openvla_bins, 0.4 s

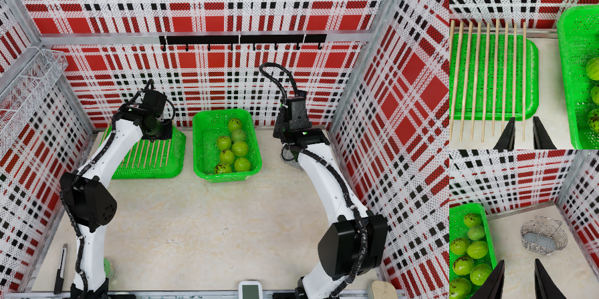R 216 -81 834, 21 -26 94, 96 22 -16, 31. L -228 -60 944, 0 9 100, 100 -2 0, 18. Camera 903, -1 -64 -77

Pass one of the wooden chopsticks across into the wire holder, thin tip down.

96 123 123 116 85 128 83 128 135 172 128 138 122 46
